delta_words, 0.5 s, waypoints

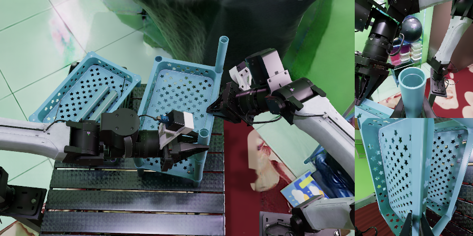R 90 777 436, -70 69 18, 67 73 -15, 11. L 57 706 316, 98 17 9, 9 0 -100, 19. Camera 988, 0 88 47, 100 0 0

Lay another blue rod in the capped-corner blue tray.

R right 12 down 26 near 10 tipnear 5 cw 1 tipright 5 close 11 L left 8 up 98 away 1 tipaway 1 tipright 16 close 19
